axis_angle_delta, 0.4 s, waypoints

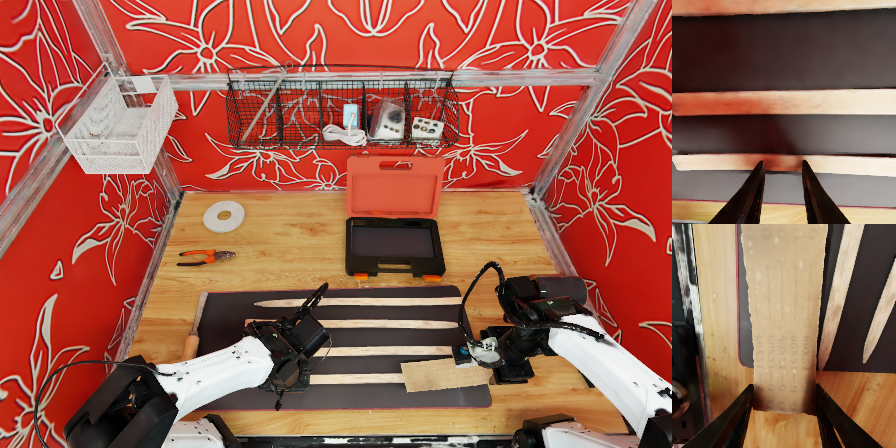R 163 -250 65, 2 17 -99, 100 7 3, 57. L 155 182 20, 17 4 -98, 0 -100 -4, 37. Camera -124 69 875, 65 0 -76, -1 -100 -1

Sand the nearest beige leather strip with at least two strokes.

right position: -0.4 4.9 -0.4; rotation: -0.36 0.41 -0.84 5.5; gripper: 4.2
left position: 0.4 -0.5 -0.9; rotation: -0.78 -0.63 0.00 1.5; gripper: 3.7
